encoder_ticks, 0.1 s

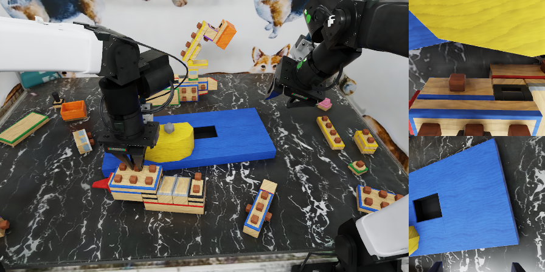R joints 5 76 66 -49 -15 23, 323 -230 176, 46 29 -84, -11 -92 -38, 51. L joints -44 100 79 -70 1 -36, 216 85 97, -3 0 -100, -14 -99 1, 13. Camera -158 -35 505, 74 -4 -67, -6 -100 0
2099,2910,2799,1486,1880,2309,51,1546,3187,2948,1251,2061,1636,13

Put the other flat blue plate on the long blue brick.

2099,2910,2799,1486,1880,2309,52,1545,3187,2949,1250,2060,1635,34
